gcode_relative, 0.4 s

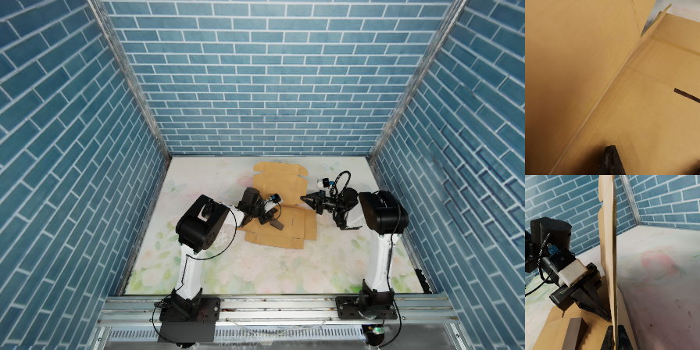R 404 -126 101, 28 96 -1, 89 -26 -37, 2. L 387 -5 18, 35 -74 -57, -91 -41 -4, 0. Camera -121 66 888, 64 -1 -77, -1 -100 1

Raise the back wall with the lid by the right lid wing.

T1 G91 G1 X4.9 Y-0.4 Z-1.7 A0.1 B-0.1 C0.1 S0.0
T2 G91 G1 X0.8 Y0.1 Z0.7 A0.1 B-0.2 C0.0 S0.0
